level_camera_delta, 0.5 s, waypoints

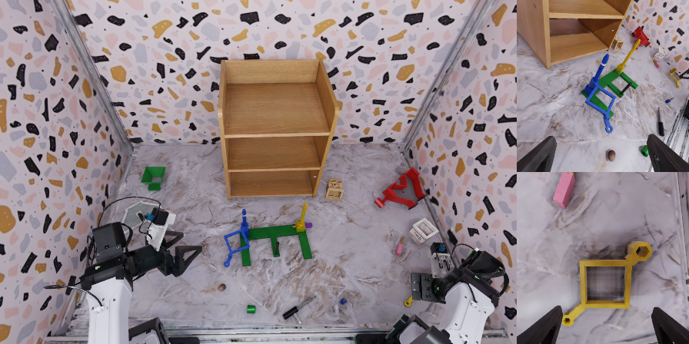R 491 821 274, 17 92 35, 98 -12 -16, 83. L -168 694 342, 72 40 57, 70 -37 -62, 83. Camera 883, 1 77 64, 100 -2 0

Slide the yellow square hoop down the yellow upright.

R500500500500500500501 L500497501503500499501
